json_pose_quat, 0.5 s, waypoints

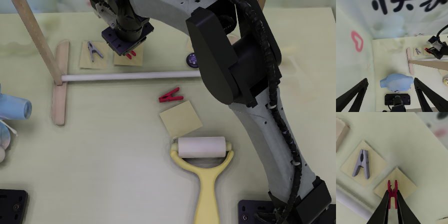R 385 48 29, 18 22 -96, 73 -69 -2, 16. L 274 351 322, 49 0 -87, -1 -100 -1, 93. Camera -100 -87 703, 43 3 -90, 5 -100 -1
{"right": {"position": [0.385, 0.048, 0.029], "rotation": [0.065, -0.909, -0.391, -0.128], "gripper": 0.016}, "left": {"position": [0.274, 0.351, 0.322], "rotation": [0.001, -0.967, 0.004, -0.254], "gripper": 0.093}}

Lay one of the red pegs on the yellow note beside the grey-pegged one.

{"right": {"position": [0.391, 0.045, 0.026], "rotation": [0.059, -0.912, -0.383, -0.132], "gripper": 0.009}}
